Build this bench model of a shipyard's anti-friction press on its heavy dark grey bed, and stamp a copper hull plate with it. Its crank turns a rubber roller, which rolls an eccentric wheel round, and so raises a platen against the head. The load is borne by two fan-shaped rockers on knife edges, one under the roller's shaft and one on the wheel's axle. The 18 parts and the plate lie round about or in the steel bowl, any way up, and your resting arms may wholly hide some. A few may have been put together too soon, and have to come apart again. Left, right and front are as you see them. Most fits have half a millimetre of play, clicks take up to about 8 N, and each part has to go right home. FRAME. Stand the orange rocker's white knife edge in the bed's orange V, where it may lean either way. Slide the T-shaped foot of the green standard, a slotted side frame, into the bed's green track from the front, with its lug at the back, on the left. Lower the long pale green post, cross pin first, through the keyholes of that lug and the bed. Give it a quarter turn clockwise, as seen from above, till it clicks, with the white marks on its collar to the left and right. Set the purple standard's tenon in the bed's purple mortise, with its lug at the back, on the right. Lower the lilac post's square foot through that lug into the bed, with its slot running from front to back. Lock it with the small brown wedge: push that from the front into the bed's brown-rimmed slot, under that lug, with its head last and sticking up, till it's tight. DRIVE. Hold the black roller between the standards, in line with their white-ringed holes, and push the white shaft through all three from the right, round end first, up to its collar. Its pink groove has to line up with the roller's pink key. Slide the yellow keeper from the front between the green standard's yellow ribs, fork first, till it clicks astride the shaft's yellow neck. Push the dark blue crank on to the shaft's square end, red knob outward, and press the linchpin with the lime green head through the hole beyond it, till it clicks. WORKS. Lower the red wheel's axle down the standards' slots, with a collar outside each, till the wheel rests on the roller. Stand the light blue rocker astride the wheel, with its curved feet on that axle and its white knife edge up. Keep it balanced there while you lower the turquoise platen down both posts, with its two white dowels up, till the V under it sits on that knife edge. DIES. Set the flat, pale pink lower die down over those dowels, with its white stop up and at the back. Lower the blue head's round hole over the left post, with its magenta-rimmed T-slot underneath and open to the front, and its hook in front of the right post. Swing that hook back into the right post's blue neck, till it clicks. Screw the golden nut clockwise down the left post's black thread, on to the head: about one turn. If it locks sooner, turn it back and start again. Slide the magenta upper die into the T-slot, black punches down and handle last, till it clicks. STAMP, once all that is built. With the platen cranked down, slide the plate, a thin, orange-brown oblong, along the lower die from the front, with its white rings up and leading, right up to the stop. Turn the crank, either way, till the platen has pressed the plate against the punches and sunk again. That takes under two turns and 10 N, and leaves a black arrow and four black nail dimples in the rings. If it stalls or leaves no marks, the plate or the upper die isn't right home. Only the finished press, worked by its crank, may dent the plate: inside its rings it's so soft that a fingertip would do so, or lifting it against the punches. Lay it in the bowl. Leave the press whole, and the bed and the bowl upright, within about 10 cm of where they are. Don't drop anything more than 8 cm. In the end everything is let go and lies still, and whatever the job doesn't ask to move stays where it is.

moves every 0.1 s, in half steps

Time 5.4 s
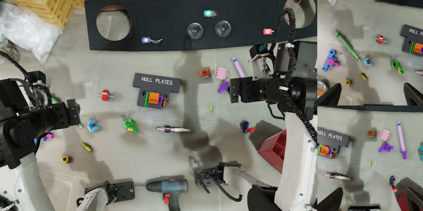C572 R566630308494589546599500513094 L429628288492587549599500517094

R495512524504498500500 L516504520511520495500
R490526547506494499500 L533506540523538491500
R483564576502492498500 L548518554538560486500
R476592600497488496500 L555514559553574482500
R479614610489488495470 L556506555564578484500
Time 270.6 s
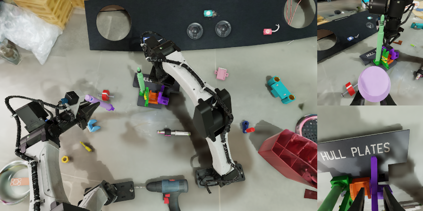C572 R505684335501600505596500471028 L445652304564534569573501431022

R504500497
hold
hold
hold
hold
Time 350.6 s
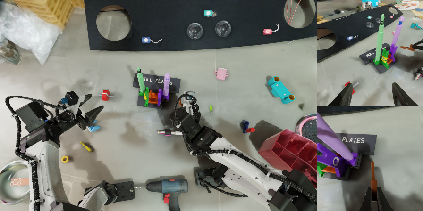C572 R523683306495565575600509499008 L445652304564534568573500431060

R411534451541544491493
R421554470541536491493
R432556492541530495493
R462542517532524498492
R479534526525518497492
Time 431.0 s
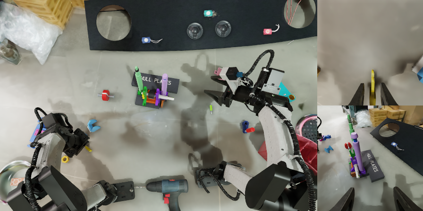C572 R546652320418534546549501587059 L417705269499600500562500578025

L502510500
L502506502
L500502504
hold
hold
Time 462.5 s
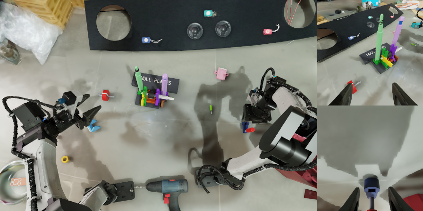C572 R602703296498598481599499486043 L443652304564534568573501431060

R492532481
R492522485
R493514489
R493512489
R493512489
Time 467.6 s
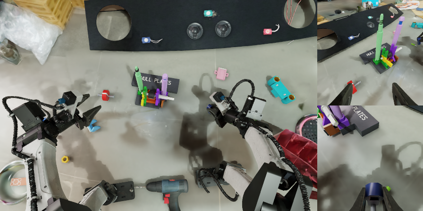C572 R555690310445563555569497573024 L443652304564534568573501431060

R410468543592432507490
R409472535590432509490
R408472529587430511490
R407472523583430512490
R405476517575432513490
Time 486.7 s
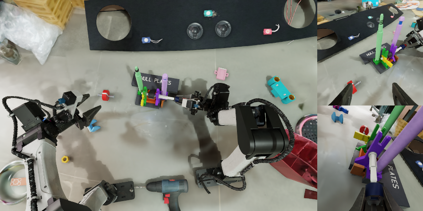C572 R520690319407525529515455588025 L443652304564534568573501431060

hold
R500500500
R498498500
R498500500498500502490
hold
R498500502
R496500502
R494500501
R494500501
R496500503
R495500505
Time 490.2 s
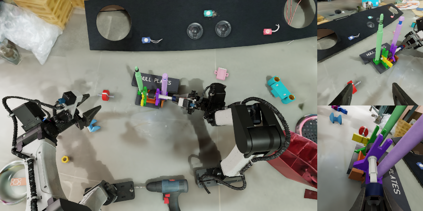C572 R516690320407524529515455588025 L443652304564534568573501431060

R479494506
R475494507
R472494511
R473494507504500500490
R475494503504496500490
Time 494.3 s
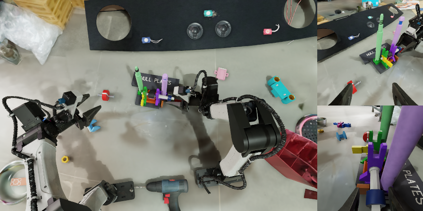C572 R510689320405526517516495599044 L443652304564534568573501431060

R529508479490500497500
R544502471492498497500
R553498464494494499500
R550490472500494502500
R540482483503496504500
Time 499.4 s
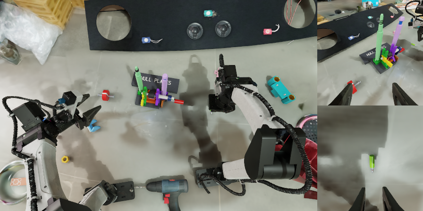C572 R563694308501600500600499496026 L443652304564534568573501431060

hold
R500518504501500494500
R501534510504498484500
R499546508504498484500
R499552506503498488500
R505548509507500495500
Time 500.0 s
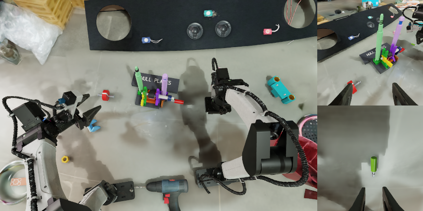C572 R563699307507600498600493498026 L443652304564534568573501431060

R506544513508502497500
R505540509506502499500
R505538505502502498500
R505528505
R505518505
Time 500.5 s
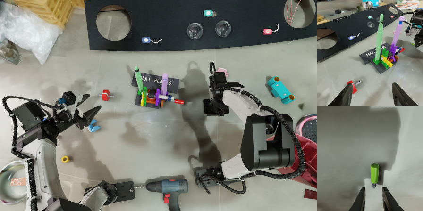C572 R563705307508600496600492498026 L443652304564534568573501431060

R505512507
R505510507
R503510504
R503510504
R503508504
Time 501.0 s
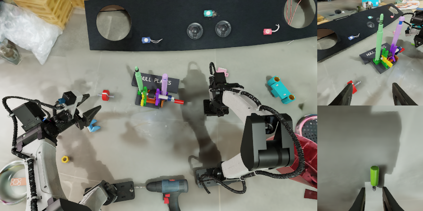C572 R563706307508600498600492498026 L443652304564534568573501431060

R503504504
R502502504
hold
hold
hold
hold
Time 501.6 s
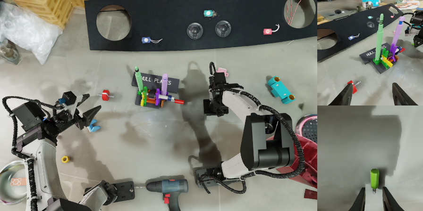C572 R563706308508600499600492498026 L443652304564534568573501431060

R500500498500500500474
R500500498500500500474
R500500498500500500492
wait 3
R501490490496500500497
R502478480492500501497
R502456480492500501497
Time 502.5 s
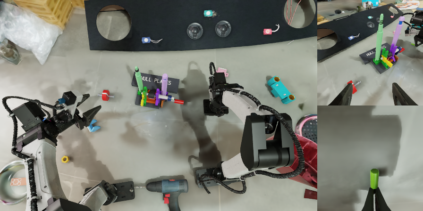C572 R563706307508600498600492498004 L443652304564534568573501431060

R502434480492500499497
R500424498500500500497
R498420520510500501497
R498438520510500501497
R499456510
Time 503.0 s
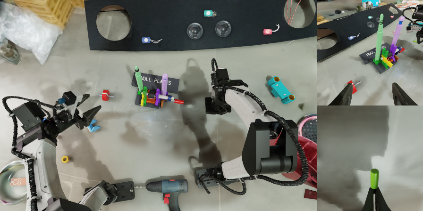C572 R563699307508600498600492498004 L443652304564534568573501431060

R500468502
R500468504
R499468506
R499472508
R499480506
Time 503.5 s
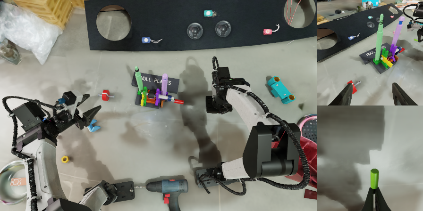C572 R563696307508600499600492498004 L443652304564534568573501431060

R500492500
hold
hold
hold
hold
R484482498505484509497 L522492501484496484500
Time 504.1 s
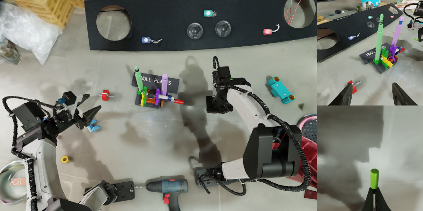C572 R563695307508600499600492498004 L443652304564534568573500432060

R468460494512468518497 L542484499468494468500
R450432500527448527497 L573470499448490451500
R433414504538432535497 L587458497437486442500
R429418505544424534497 L589452499429482439466
R429430503546422532497 L580452502429480441466
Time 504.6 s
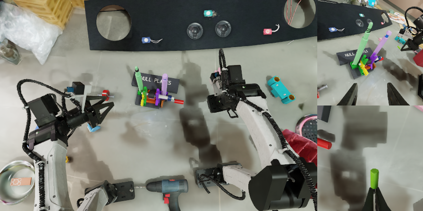C572 R557678309493597522597501525004 L459648302574535558567457440036

R431442506551420526497 L570454506428476443482
R428446511556420523497 L563450512432476445500
R431442524564420518497 L561442513434474448500
R432436530571422515497 L563440516436474450500
R432434532573424511497 L562438518436476450500
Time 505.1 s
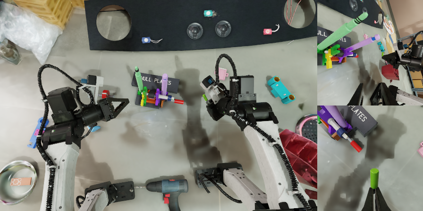C572 R548667307471585544578495563004 L475643301581534548549415479027

R432432532578424507497 L562436520438476450500
R432430530580424504497 L564436522437478452500
R430428528582424502497 L568434520437478452500
R430424526585426500497 L574432523439482454500
R430422526587428498497 L578434524439484454500
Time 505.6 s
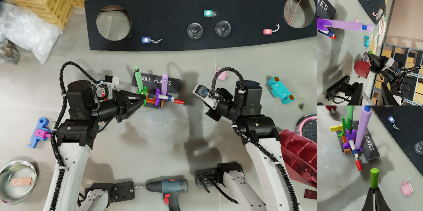C572 R539656310450564558549465580004 L490637300587531539522406525027

R429420522589430495497 L577442528448488461500
R427418517590430493497 L577454534454492468500
R426416515590432493497 L562470536470496478500
R420416510588432493497 L550478534485498488500
R421426506577438493497 L527480529499496494500
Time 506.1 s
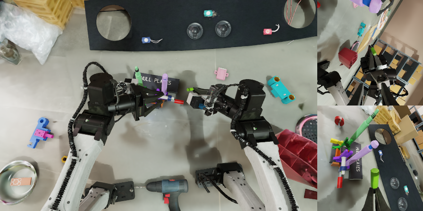C572 R530644312433541562520430569004 L504635301592528529509416553027

R425438505567444496497 L513474528506494497500
R437458504549456498497 L505472527512492497500
R449466506536466500497 L503472527514492498500
R461472503526474503497 L503474525514494498500
R471472503522480505497 L503476523514494498500
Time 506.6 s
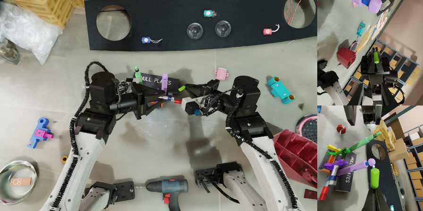C572 R523641313424533556507419558004 L505634302592527530508416554027

R476472501520484504497 L504478521512496499500
R478472501520484504497 L504484517510496499500
R478474501518486504497 L501490510506498499500
R478474501518486504497
R482476502516488504497
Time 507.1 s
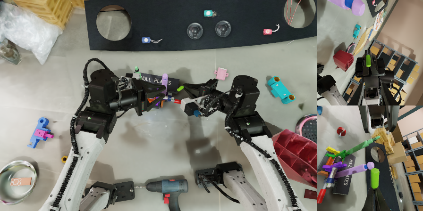C572 R521639313421531554506417556004 L505631304591525533506413549027

R489480505514492504497 L500506498
R494484503510496501497 L500506498
R498490504506498501497 L500506498
R500496502 L500506498
L500508498
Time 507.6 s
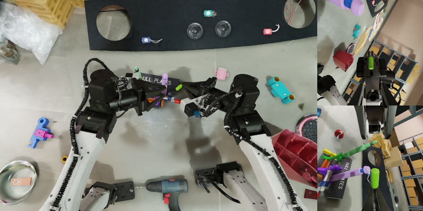C572 R520637313419527552505414552004 L505630304591525533506413549027

L500506498
L500506498
L500506498
L500506498
L500506498
L500506498
L513508508500496502500
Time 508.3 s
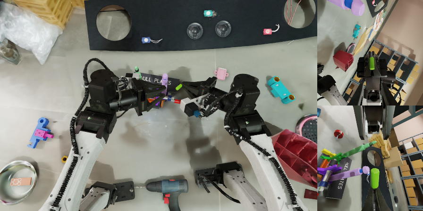C572 R520637313419527552505414551004 L505631304591525533506413549027

L526506517500492502500
L536506520502494502500
L534504520502494502500
L530500522504494500500
L528496521504496498500
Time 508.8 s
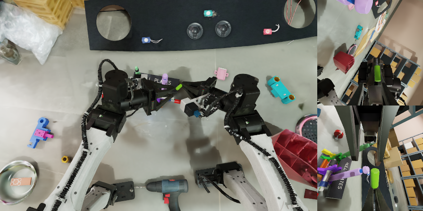C572 R520637313419527552505414551004 L512634306590528533507414551027

L526494519504498498500
L524494515
L517488512
R497498496 L513486508
R493498493 L511486505
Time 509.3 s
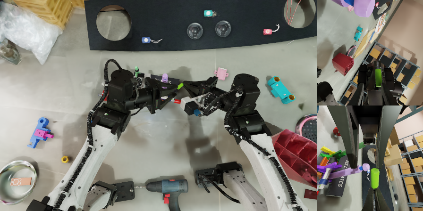C572 R521638314421528554506415552004 L515636308590528534507415552027

R493498493 L512484503506502499500
R493498493 L512484503506502499500
R493496493 L512484503506502499500
R493496493 L510484503
R493496493 L510484501504502498500
R493496491500494502497 L508486501
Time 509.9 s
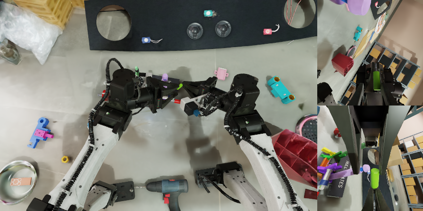C572 R520637313419527552505415552004 L517635308590527533507414551027

R498498496 L502490500
R509502507 L487494506
R511502509500508498497 L487496506
R511502509500508498497 L490496503
R511504509500508498497 L492496503
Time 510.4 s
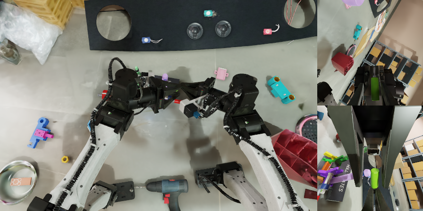C572 R518637312418526550504415552004 L517635308591527533508414550027

R509502507500506498497 L494496501
R509504507500506498497 L496496500
R507502507500506498497 L498496498
R505502505 L498496498
R504502502 L498498496
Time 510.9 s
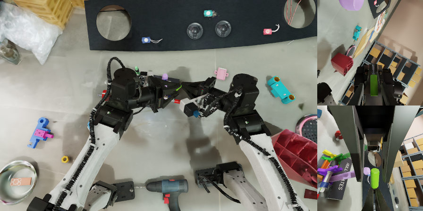C572 R519637313419527552505415552004 L517634308590527533507414550027

L498498496
L498498496
L498500496
L498498496
L500500496
L500500496
L498496498500502498500
L496494498
L498496498500502498473
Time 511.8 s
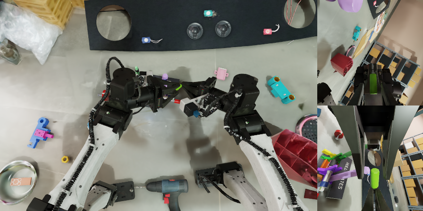C572 R519637313419527552505414552004 L516634309590527534507413550019

L500496496500502498473
L503496494500502498490
L503498494500504498492
L503498494500504498492
L502498496502502498492
L503498494
L502498496
L502498496
L502498496
L502500496
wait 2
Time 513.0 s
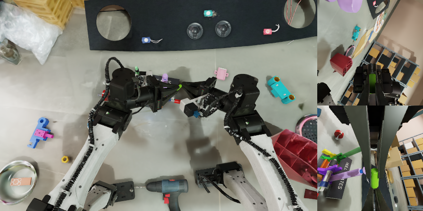C572 R519637313419527552505414551004 L516634308590526534506413550009

hold
hold
hold
R500502502498500502516
R500502502498500502516
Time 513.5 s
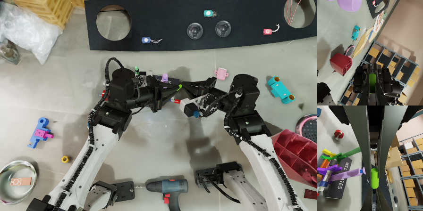C572 R520637313419527552505414551012 L516633308591525534506413549009

R500502502498500502512
L497508506
L497514508496498503492
L497514508496498503492
R510504483498494500500 L499514508496498503492
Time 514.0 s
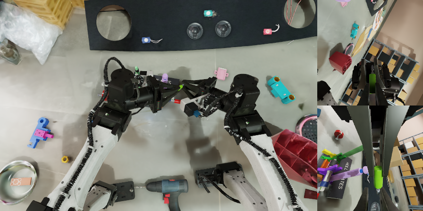C572 R520637313419527553505415552018 L516632307592523533505412548009

R522504466494490499500 L499514508496498503492
R538498454496490500500 L499512506496498503492
R543486443500490500500 L499512506496498503492
R536474452506492499500 L499512508496498503492
R526472465508494499500 L499510506
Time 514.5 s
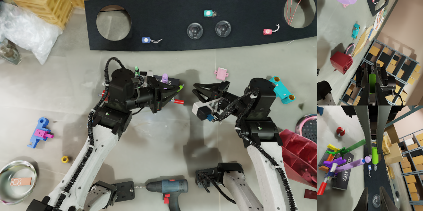C572 R530636310421528554507416554018 L516633307591525532507413549009

R509478475506492499500 L499504506
R498478482506492499500 L500496504
R492476483508490499500 L500492504
R492474483508492499500 L500492504
R494472485508492499500 L500492504
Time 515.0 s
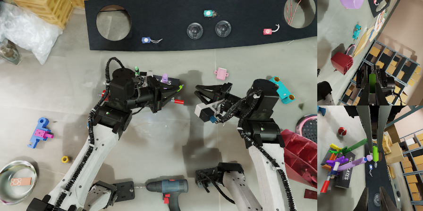C572 R531637308420528553507416555018 L516634308591526533507413550009

R494474485508492499500 L500496502
R495476487508494499500
R497488492506496499500
R498496496
hold
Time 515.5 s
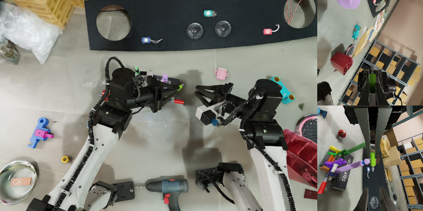C572 R530634307419526552505414551018 L516634308591526533507413549009

hold
hold
hold
R511504495485506506500 L494512503513492512492
R522510487470512512500 L489526505525484523492
R535520494451520522540 L482554498541478541492
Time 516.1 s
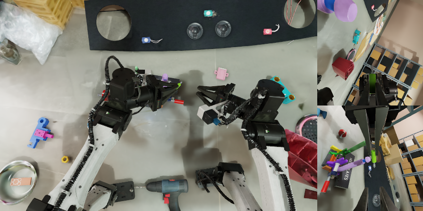C572 R532634306420528553509418556027 L515635310587529539510410543009

R538528503440524531540 L478578483552474557492
R534536516431522538522 L477582471557478565492
R529546526424518541500 L477576475558480572492
R523548529422516543500 L474566485560484574492
R521548529422516545500 L473566487557486575492
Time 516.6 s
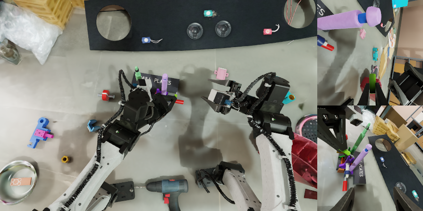C572 R540641311422533552532449580059 L514650305569545557544411516009

R519546526426514543500 L471562488555488577492
R519542528430514544500 L473554491555490577492
R516542530439512539500 L472544495555492577492
R517542528446512534500 L474538499555494577492
R513534522459510525500 L475534503555494575492
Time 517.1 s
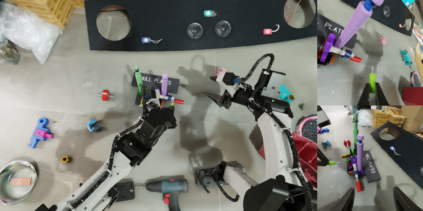C572 R544649318419535547546488588059 L513662301545554571581441493009

R512526518470508518500 L477536505553494577492
R507518509480504514500 L479544508551494579492
R503510504487502510500 L479548508549492578492
R500506500491500509500 L479546508547490578492
R498506500491500507500 L481544508545488576492
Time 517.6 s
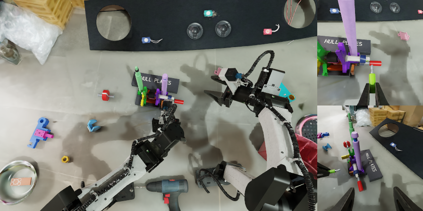C572 R546651320419535547549496587059 L513673300522550584598491480009

R498506500491500507500 L481544510543486576492
R498508500491500507500 L481548510541484576492
R498508498491500505500 L482556512536482571492
R500506498494500503500 L484558512530482566492
L488546517522484549492
